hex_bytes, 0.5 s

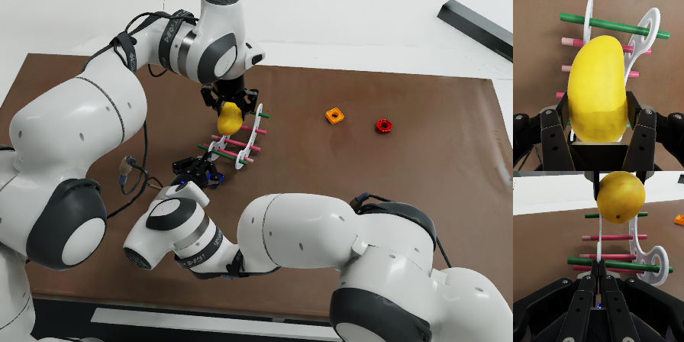R -121 835 506, 31 31 90, 95 -1 -33, 4. L -58 783 603, 1 100 -3, 98 -2 -18, 61. Camera 929, 1 87 48, 100 -1 0

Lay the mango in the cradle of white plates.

800800800800800800FFF7EF84F8E47FA7F78D3C3D
